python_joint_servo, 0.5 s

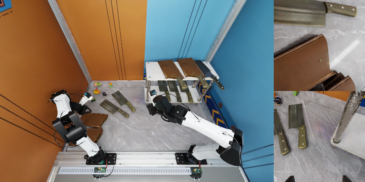R joints 52 76 69 -33 19 15, 285 -37 245, 71 35 -61, 45 -89 1, 59. L joints 37 101 90 -88 31 72, 280 405 164, 20 -51 -84, -58 -75 32, 0. Camera -136 53 891, 64 1 -77, 0 -100 -1
right.servo_j([0.902, 1.323, 1.209, -0.579, 0.340, 0.264])
right.gripper.move(0.059)
left.servo_j([0.649, 1.766, 1.565, -1.540, 0.548, 1.260])
left.gripper.move(0.000)

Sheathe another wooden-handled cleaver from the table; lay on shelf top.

right.servo_j([0.941, 1.678, 1.156, -0.097, 0.211, 0.121])
right.gripper.move(0.060)
